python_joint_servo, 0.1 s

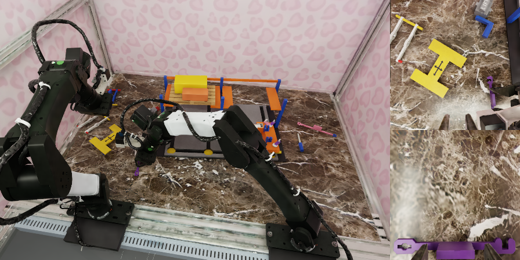R joints 65 142 117 -37 -14 -28, 205 243 22, -6 50 -87, 99 11 0, 52. L joints 14 60 64 -67 6 12, 240 342 208, 42 0 -91, -1 -100 0, 16. Camera -278 -32 746, 67 10 -74, 15 -99 0
right.servo_j([1.134, 2.483, 2.040, -0.645, -0.248, -0.494])
right.gripper.move(0.052)
left.servo_j([0.252, 1.049, 1.120, -1.162, 0.112, 0.217])
left.gripper.move(0.016)

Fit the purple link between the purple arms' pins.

right.servo_j([1.136, 2.485, 2.036, -0.638, -0.239, -0.492])
right.gripper.move(0.054)
